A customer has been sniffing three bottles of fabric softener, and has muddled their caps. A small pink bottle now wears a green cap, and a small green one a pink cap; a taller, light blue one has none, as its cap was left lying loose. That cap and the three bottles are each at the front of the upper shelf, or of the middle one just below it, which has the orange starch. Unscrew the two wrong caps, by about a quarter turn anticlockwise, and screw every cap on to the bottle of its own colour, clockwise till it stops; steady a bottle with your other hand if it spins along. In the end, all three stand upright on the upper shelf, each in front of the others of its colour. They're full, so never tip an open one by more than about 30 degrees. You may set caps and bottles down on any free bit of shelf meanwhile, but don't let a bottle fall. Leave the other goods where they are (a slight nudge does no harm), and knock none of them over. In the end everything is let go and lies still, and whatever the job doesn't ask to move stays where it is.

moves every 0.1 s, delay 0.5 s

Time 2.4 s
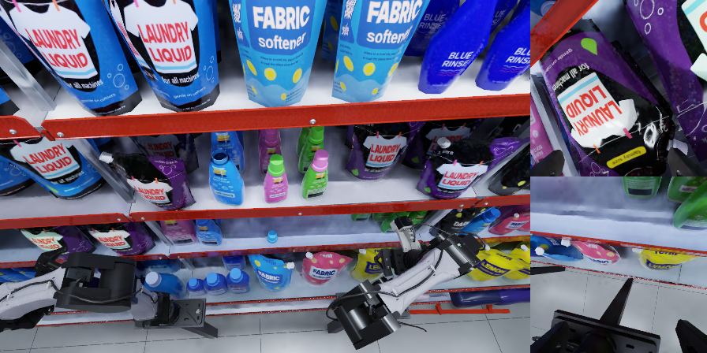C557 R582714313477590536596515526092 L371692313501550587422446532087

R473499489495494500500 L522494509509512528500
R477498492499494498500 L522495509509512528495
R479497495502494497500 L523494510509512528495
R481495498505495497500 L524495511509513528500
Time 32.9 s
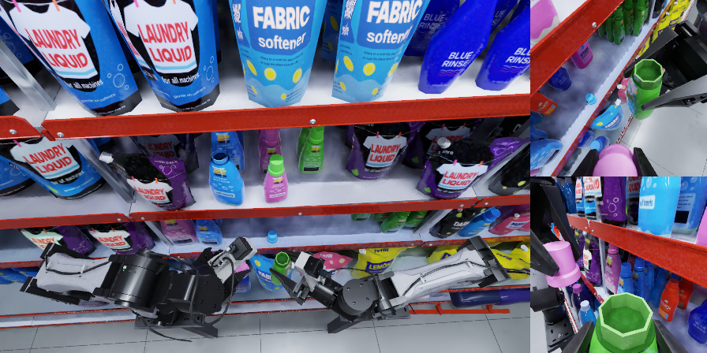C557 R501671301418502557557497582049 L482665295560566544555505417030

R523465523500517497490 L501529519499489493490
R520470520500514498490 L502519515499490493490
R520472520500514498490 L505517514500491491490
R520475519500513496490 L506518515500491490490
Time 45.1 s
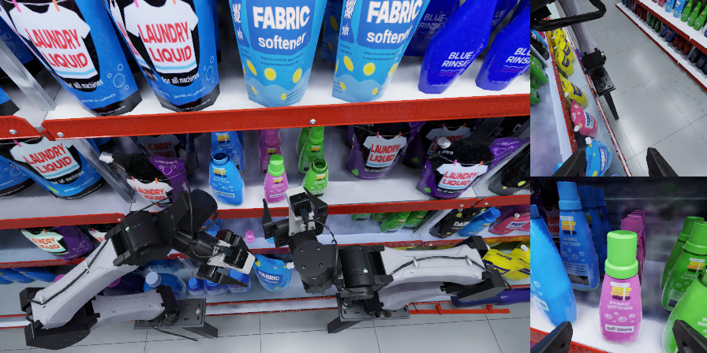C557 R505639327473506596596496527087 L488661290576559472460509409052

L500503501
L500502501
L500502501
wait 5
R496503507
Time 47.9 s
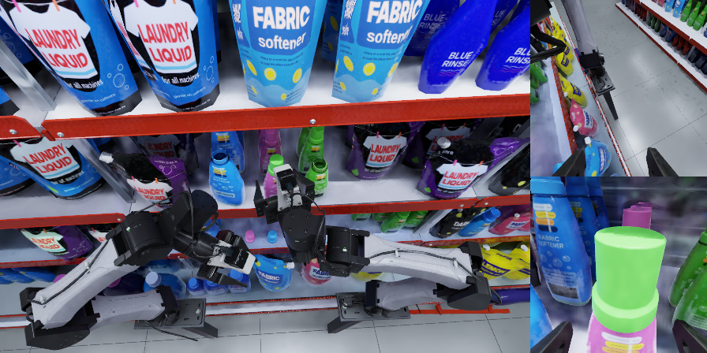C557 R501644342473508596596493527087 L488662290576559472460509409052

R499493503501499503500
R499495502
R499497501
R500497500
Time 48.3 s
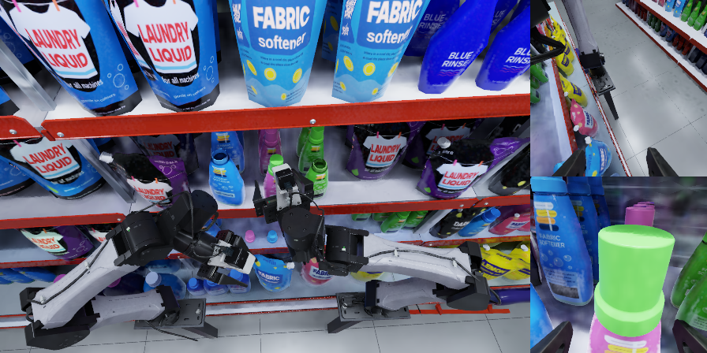C557 R500643342473508596596493528087 L488662290576559473460509409052

R500498500
hold
hold
hold
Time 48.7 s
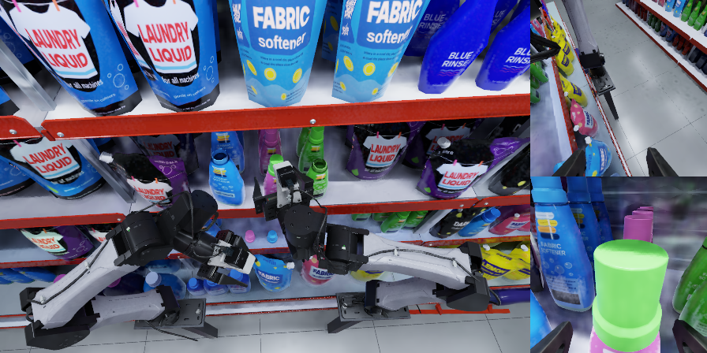C557 R500642343472507596596495529087 L488662290576559473460509409052

hold
R501498500
R501498500
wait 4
R500500500500501500460
R500500500500501500460
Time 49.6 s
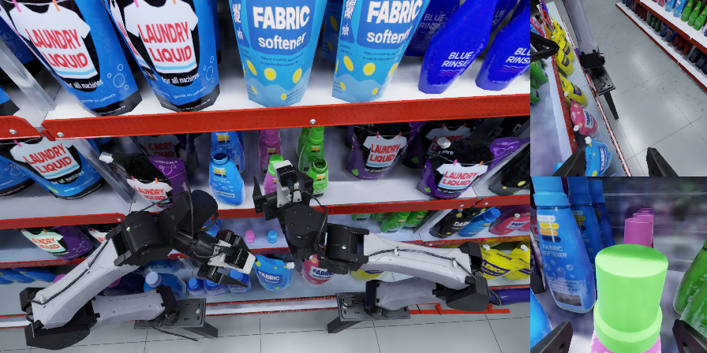C557 R500641343472506596596496529087 L488662290576559473460509409052

R500501500500500500460
R500501500500500500460
R500501500500500500460
R500501500500500500460
R500501500500500500460
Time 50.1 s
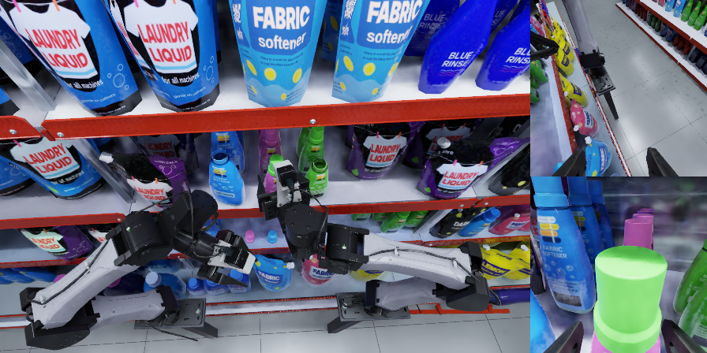C557 R499641343472506596596496529052 L488662290576559473460509409052

R500493500
R500484500
R500476500
R502470499
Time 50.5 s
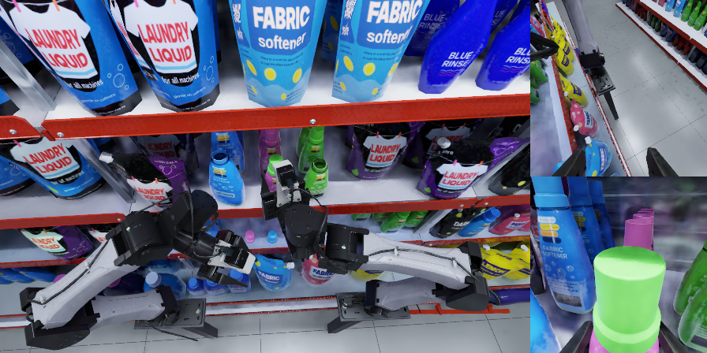C557 R499641343472506596596496529050 L488662290576559473460509409052

R503472498
R503476497
R502486497
R502493497
R502498498
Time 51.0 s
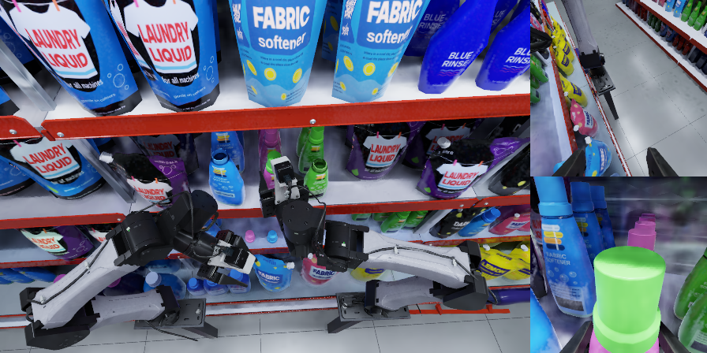C557 R499636343472506596596496529050 L488662290576559473460509409052

R502497498
R502496498
R502495498
R502495499
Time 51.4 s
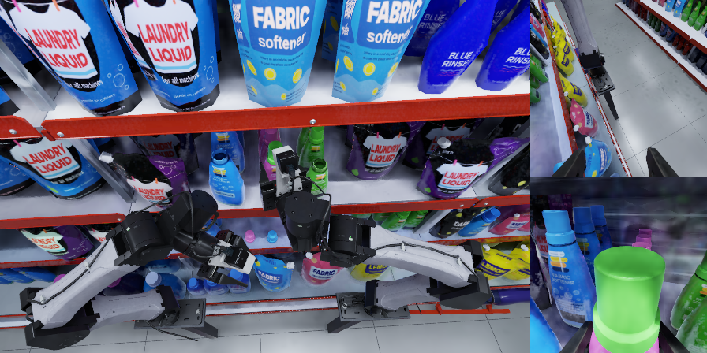C557 R499631343472506596596496529050 L488662290576559473460509409052

R502495499
R502497499
hold
hold
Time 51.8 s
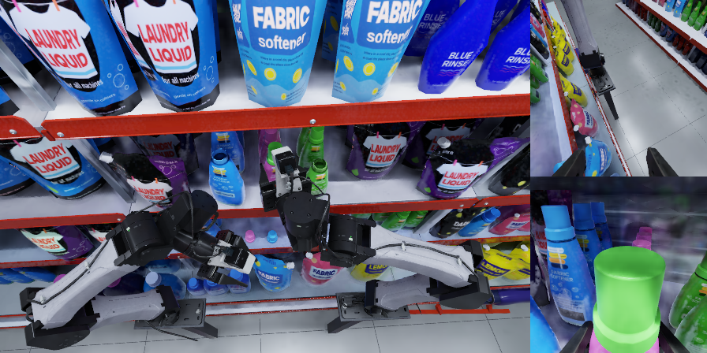C557 R499631343472507596596495529050 L488662290576559473460509409052

hold
R503500488
R506500477
R509500466
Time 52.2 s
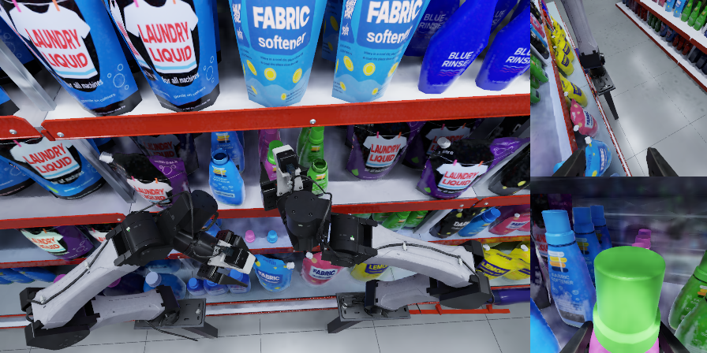C557 R499630343472506596596496529050 L488662290576559473460509409052

R516499462
R524499462499501501490
R529499463499501501490
R533503476498494500490 L502502498498498502500
R535506487498487499490 L505505497497496504500
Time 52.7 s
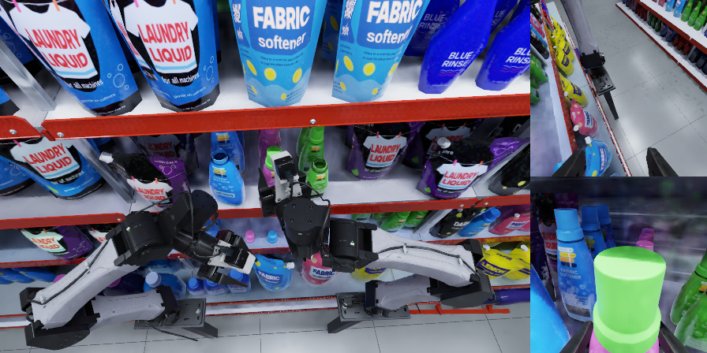C557 R498630337469507595595494531050 L488662290576559473460509409052

R533512495499482499490 L508508495495494506500
R524518494499476498490 L510510493494493507500
R508524489501472496490 L508508496496494505500
R496528485502469495490 L506505500498496504500
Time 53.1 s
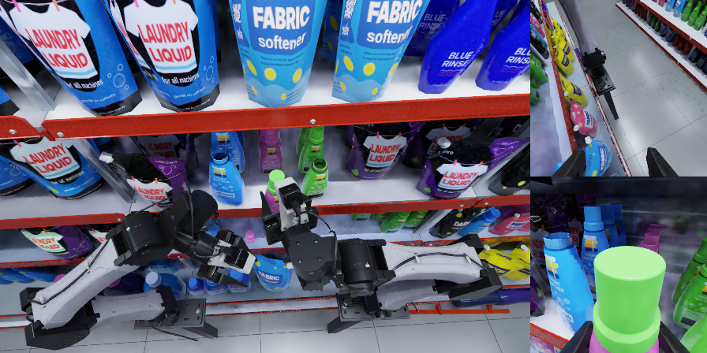C557 R501630322463507593593495537050 L488662290576559473461508409052

R486533478503467495490 L505503502499497502500
R482532474503466498490 L504501500
R479531469502465500490 L504501500
R478529467501465502490 L504501499
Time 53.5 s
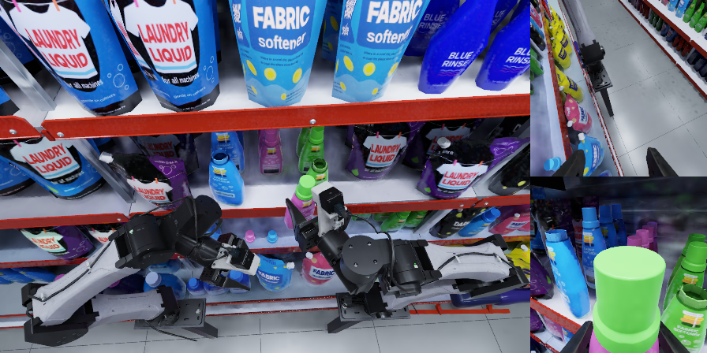C557 R513631321449507586586499551050 L489664288574562474465502406052

R479526464500465504490 L504501499
R480525463500465505490 L504501500
R483523461500465506490 L503501501
R485521460501465507490 L501500500
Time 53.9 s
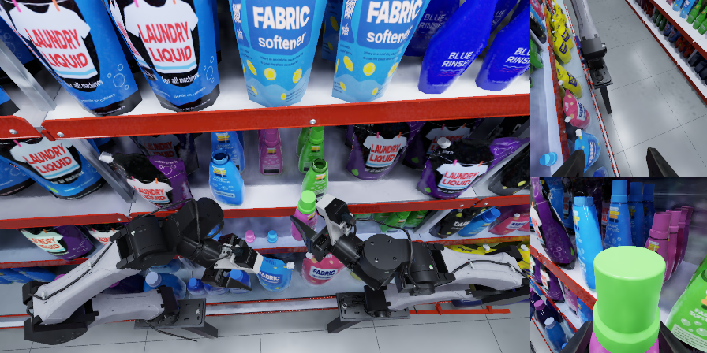C557 R512643316428511569569493572050 L489665289574563475468500405052

R486518459501465509490
R487517458502465509490
R487515457502465510490
R488514456502464511490
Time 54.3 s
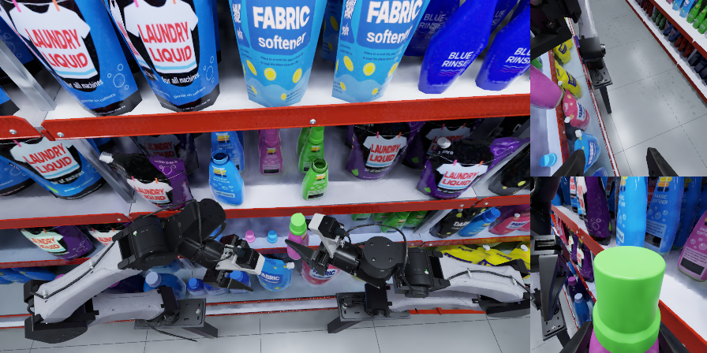C557 R508656309413515546546494589050 L490665288573563475468500405052

R489512458502464511490
R490511460503464512490
R489508462503464512490
R489508465504465512490
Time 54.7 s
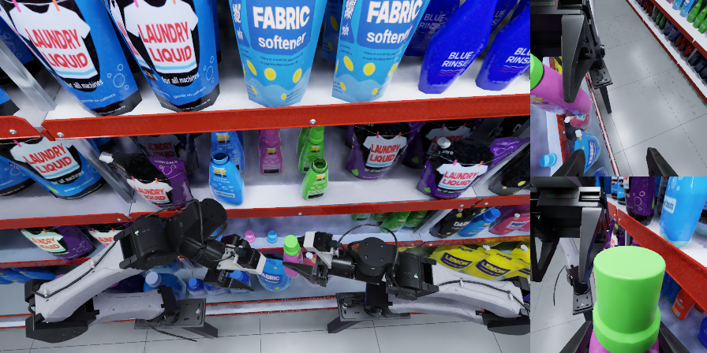C557 R505668300404518520520497598050 L491665288573563475468500405052

R492504472504472510490
R494502477504475511490
R495499481505477511490
R496500484505479511490
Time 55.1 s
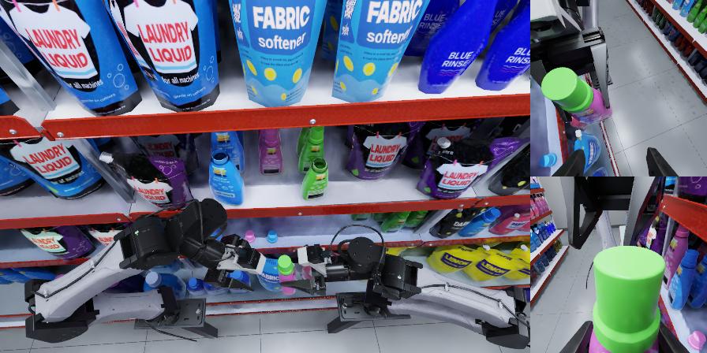C557 R502677291401515492492501600050 L491665288573563475468500405052

R497501487504482509490
R500501488504484509490
R501499490504486509490
R501500492504487508490
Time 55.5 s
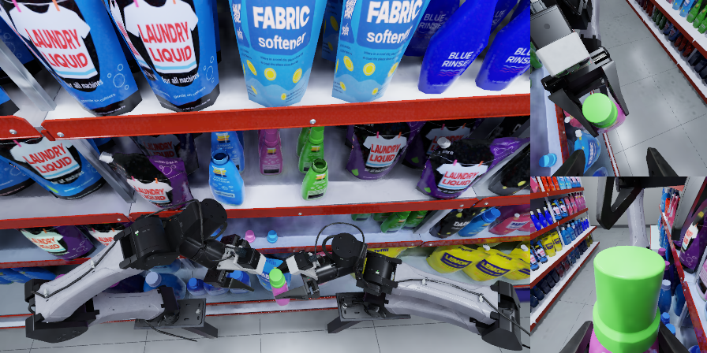C557 R498681285405513471471502596050 L491665288573563475468500405052

R501503493503488507490
R501504494503488506490
R502501494503490507490
R504499494503492506490
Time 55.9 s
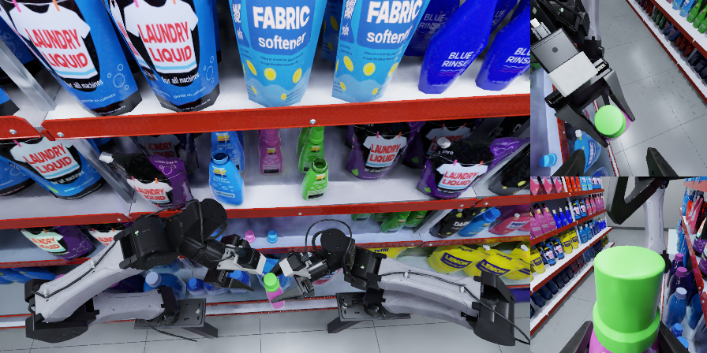C557 R495684283409512460459502591050 L491665288573563475468500405052

R506496494503493507490
R506496495503494506490
R506497495502495505490
R506498496502495505490
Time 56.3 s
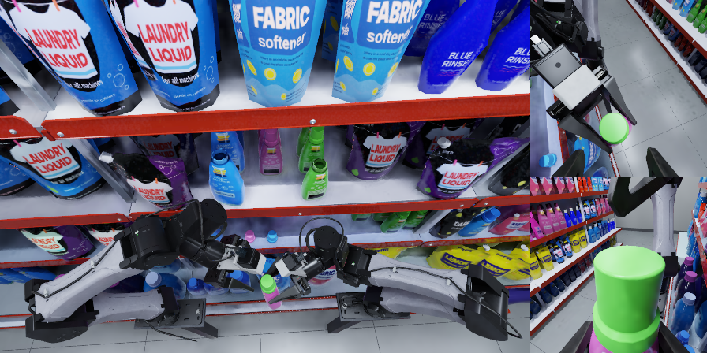C557 R494686283412511453453502588050 L491665288573563475468500405052

R505500497501496504490
R504502497501497502490
R502503498
R501502499
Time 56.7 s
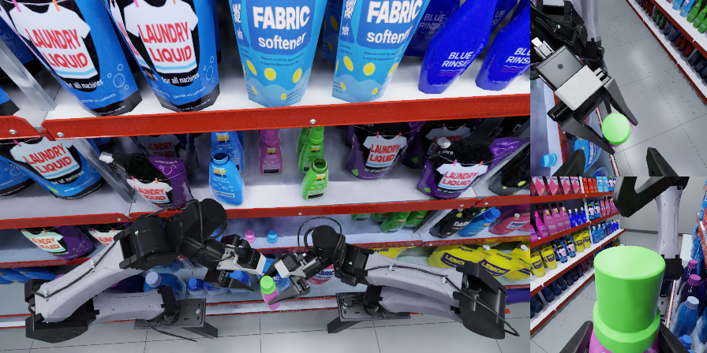C557 R494685282413510451451500587050 L490665288573563475468500405052

R500502500
R500502501
R500502501
R500502501
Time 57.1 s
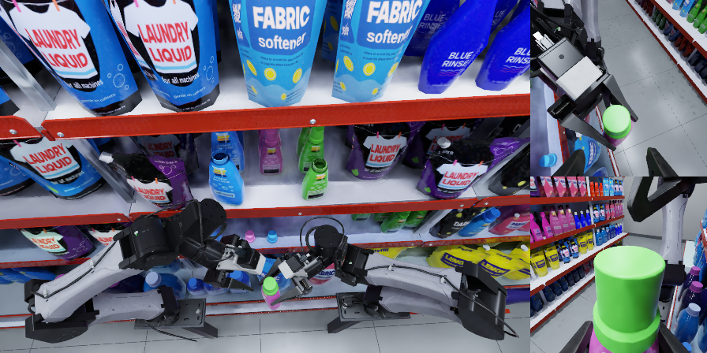C557 R495685282415507448448496585050 L490665288573563475468500405052

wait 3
L507505498
L513509495500501502500
L519514495
L521519498500499503500
L521523502499497504500
L517522504499497504500
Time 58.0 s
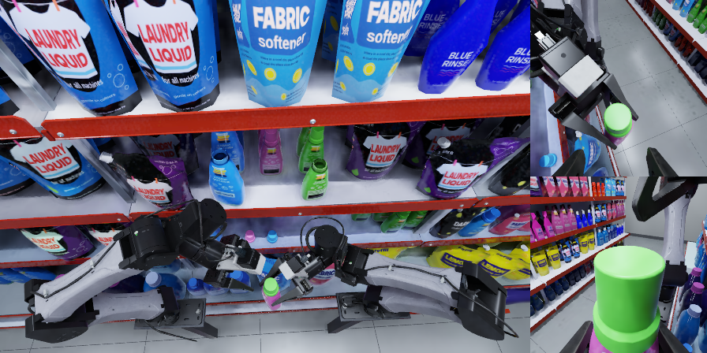C557 R495685281415507448448496585050 L491665288573563475467500405052

L515520505500497503500
L514518504500497503500
L514520503500498503500
L514520503500498503500
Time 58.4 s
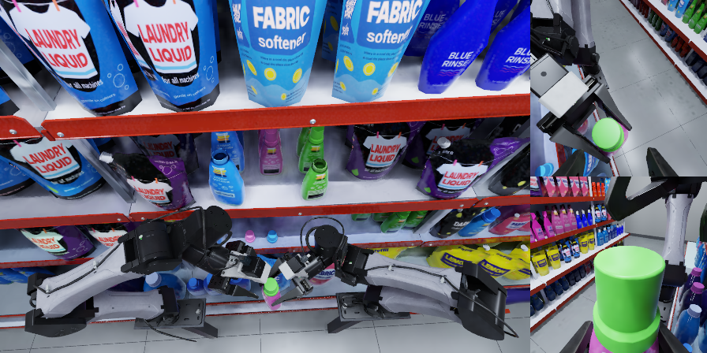C557 R495685281415507448448496585050 L494666284573563473465501406052

L513521504500498503500
L513520503500498503500
L511518504499498503500
L510517504499498503500
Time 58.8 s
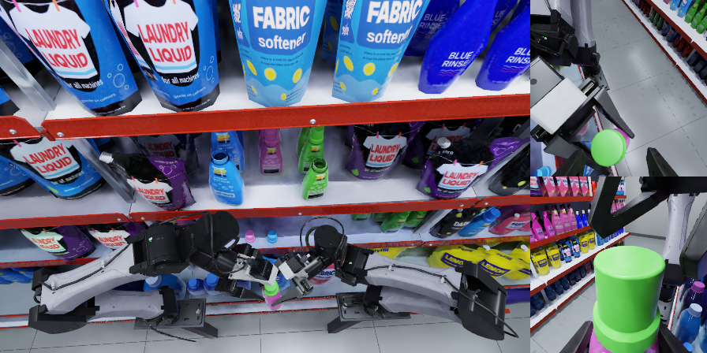C557 R495685281415507448447497585050 L497668284573563474466501406052

L508516505500499503500
L506516504500499504500
L506516504500499504500
L506515504500499504500
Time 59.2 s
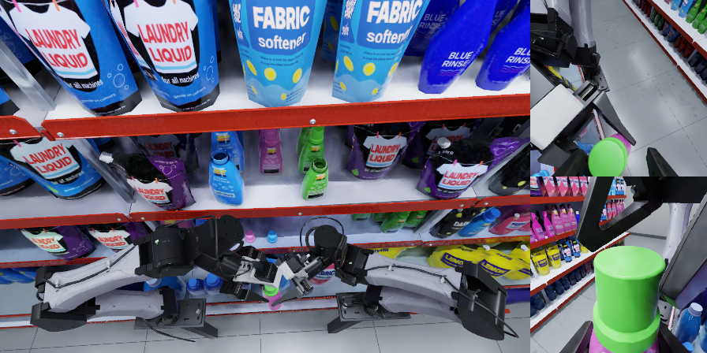C557 R495685281415507448447497585050 L499669283574563474466501406052

L504513504500499503500
L502508502
L501502501
hold
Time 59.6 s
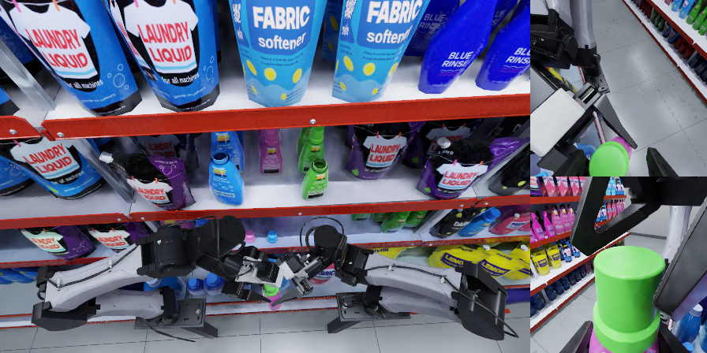C557 R495685281415507448447497585050 L500670284574563474467500406052

hold
hold
L500499500500500500460
L500499500500500500460
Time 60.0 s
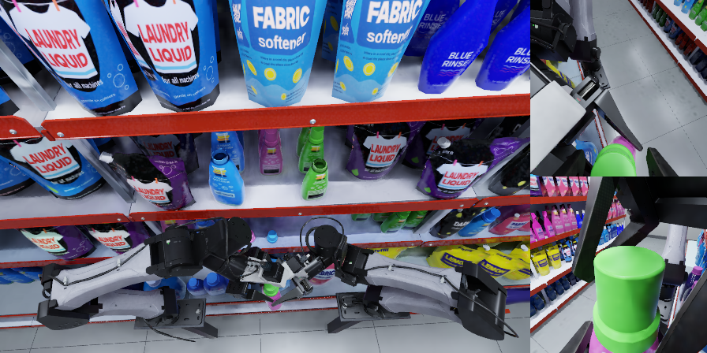C557 R495685281415507448447497585050 L501674285572565475467499405052

L500499500500500500465
L500499500500500500471
L500499500500500500471
L500499500500500500471
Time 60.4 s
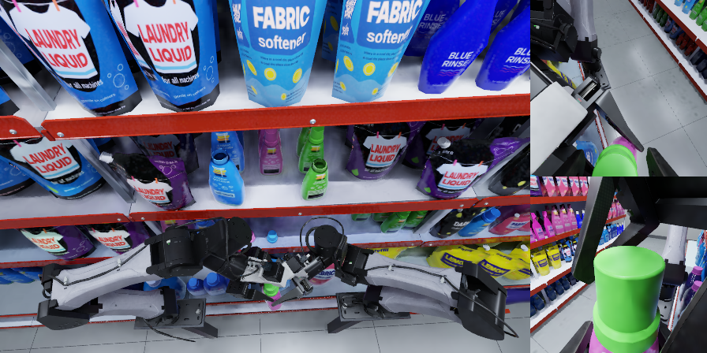C557 R495685281415507448447497585050 L501674285572565475467499405035

R499499501500507500490 L500499500500493500490
R499500501499514500490 L500499501500486500490
R499499502499521500490 L500498502500480500490
R497498504498525500490 L497497503500476499490
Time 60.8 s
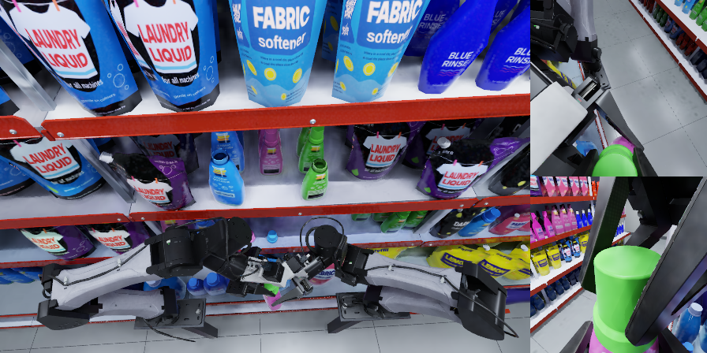C557 R495685281415507448447497585050 L501674285572565475467499405030

R495498508497527499490 L496497507500473499490
R494500512497528499490 L496498510500471499490
R495501514497530498490 L496499512500470499490
R496501516497531499490 L496499514501470499490
R497500517497532499490 L496497514501469498490
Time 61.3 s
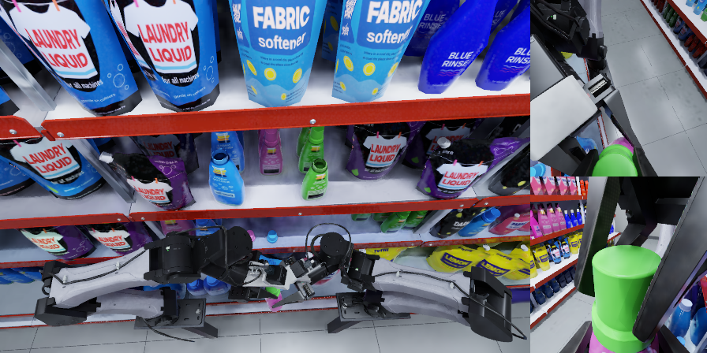C557 R496685280409507460459495591050 L502674283574565484479500402030

R497499520496533500490 L496496516501468498490
R498499521497533500490 L496496517502468498490
R499497522497534501490 L497496518502468499490
R499495522497534502490 L497494517502468498490
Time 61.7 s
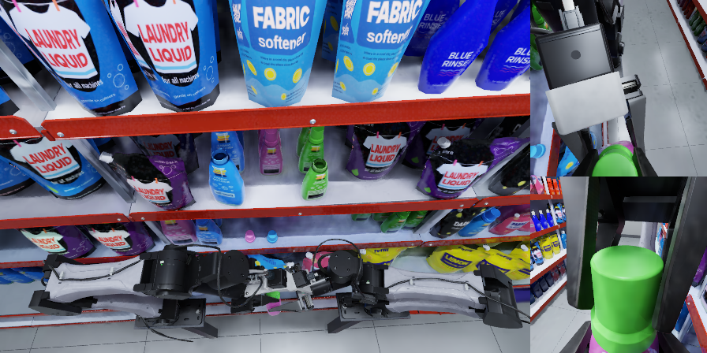C557 R495685279402508479479495598050 L502674281575566501501500400030

R499492521497534504490 L497492516502468498490
R499488519497526505490 L497489515502475496490
R500482517496519507490 L497485514502483495490
R500479514496512508490 L498481513502489493490
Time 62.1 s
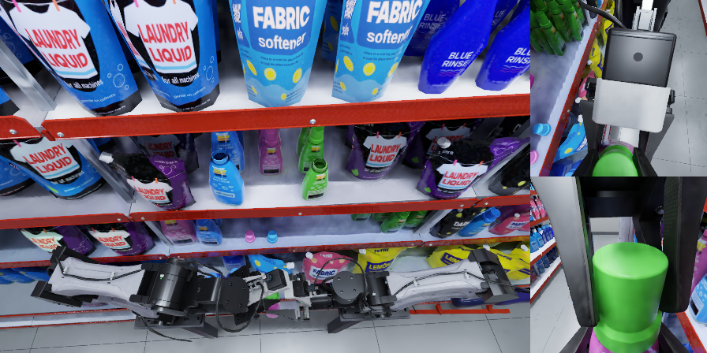C557 R494687280401510503503495600050 L501675282572567519525501403030

R499478509495508508490 L499481509502493494490
R498479505496506508490 L499482507501495496490
R498479502496504508490 L498483506502497498490
R497480501496503507490 L497483506502497499490
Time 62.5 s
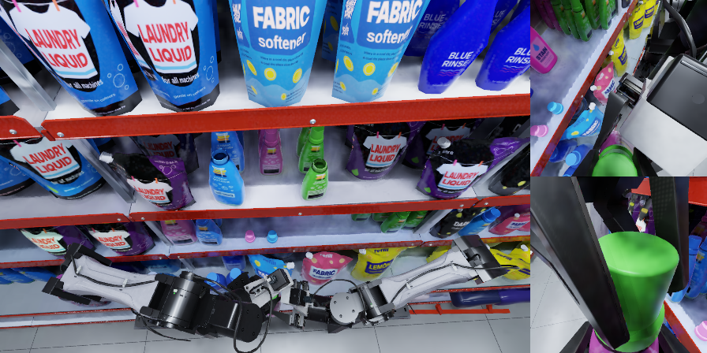C557 R494691283404514525524492597050 L501676283564569535545503411030

R498484500497501506490 L496485506503497501490
R499491498498500504490 L493488506503497503490
R500498497 L490491506504497503490
R500501497 L485492503504497504490
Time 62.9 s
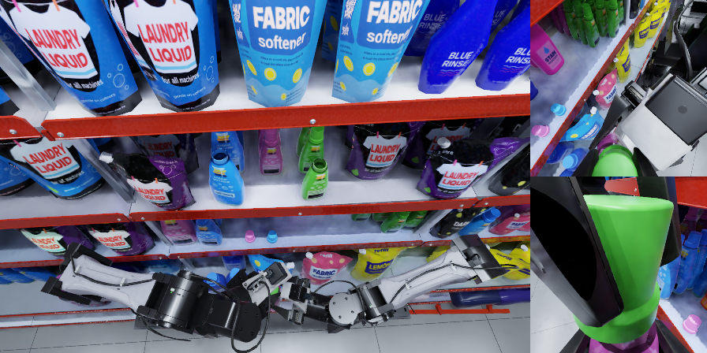C557 R494689286406512532531493595050 L502672284566565537549499413030

R500503499 L482493501504498504490
R500503500 L484493502503497503490
R500503500 L484496504503497503490
R500503500 L483497505504496503490
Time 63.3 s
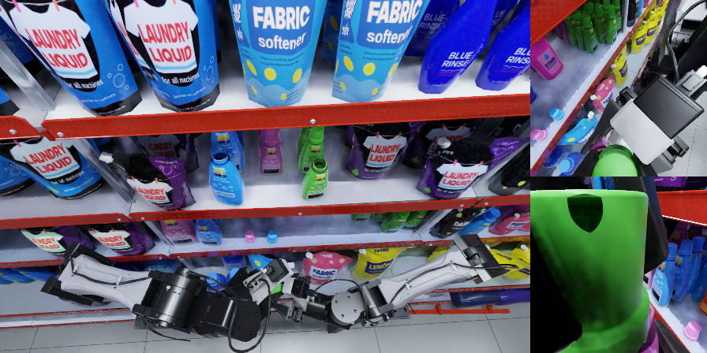C557 R494685286406507533533498594050 L503667284568564536549498413030

R500503500 L482496504504497502490
R500503500 L482494504504497502490
R500503500 L482492505503497501490
R500503500 L482491506503496501490
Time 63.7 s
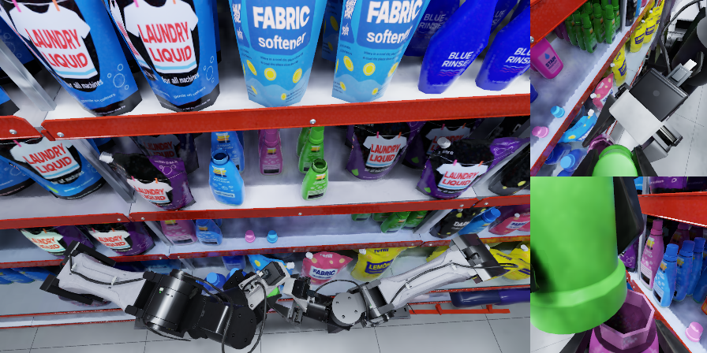C557 R493685286406507533533498594050 L501666281567565536549498413030

R500503499 L484491508503496500490
R500503499 L485492509504497500490
R500503499 L487493510504497501490
R500503500 L487493510504497501490
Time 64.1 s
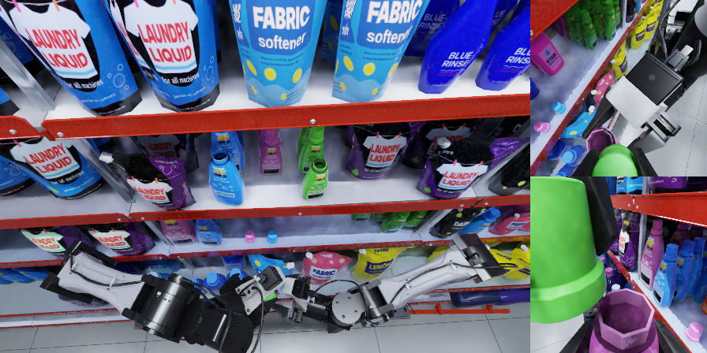C557 R493685286406507533533498594050 L499666279566566536548499412030

R500503499 L488493510503497500490
R500503499 L488493510503497500490
R500502499 L490494508503498500490
R500502500 L493495506
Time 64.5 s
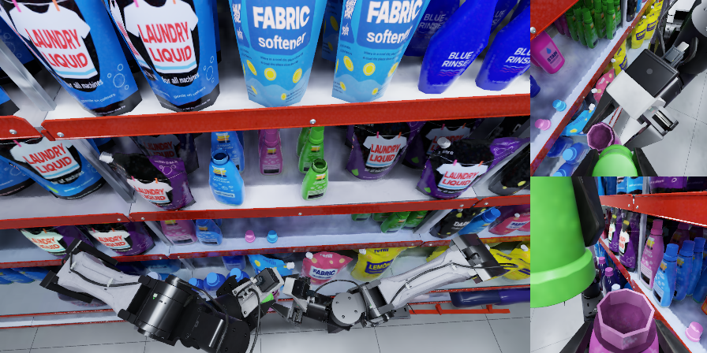C557 R493685286406507533533498594050 L498666279566566536549499413030

R500502500 L496497503
R500502499
hold
hold
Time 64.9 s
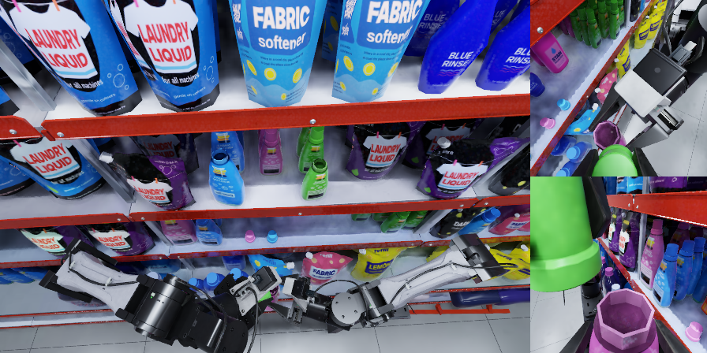C557 R493685286406507533533498594050 L495665281565565539550501414030

hold
hold
hold
hold
